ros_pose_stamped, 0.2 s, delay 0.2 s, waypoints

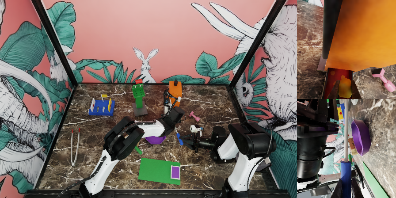R 266 -122 86, 25 96 -13, -26 -6 -96, 15. L 439 -92 76, 81 -24 -53, -4 -93 36, 18. Camera -129 65 887, 64 -1 -77, 0 -100 2
right_pose: {position: {x: 0.2662, y: -0.1218, z: 0.0863}, orientation: {x: -0.728, y: 0.183, z: -0.005, w: 0.660}}
right_gripper: {position: 0.0151}
left_pose: {position: {x: 0.4387, y: -0.0918, z: 0.0763}, orientation: {x: 0.874, y: 0.066, z: 0.451, w: 0.171}}
left_gripper: {position: 0.0177}

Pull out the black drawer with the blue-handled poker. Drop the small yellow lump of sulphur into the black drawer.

right_pose: {position: {x: 0.2662, y: -0.1216, z: 0.0859}, orientation: {x: -0.728, y: 0.183, z: -0.001, w: 0.660}}
right_gripper: {position: 0.0000}
left_pose: {position: {x: 0.4428, y: -0.0926, z: 0.0699}, orientation: {x: 0.872, y: 0.067, z: 0.452, w: 0.174}}
left_gripper: {position: 0.0051}
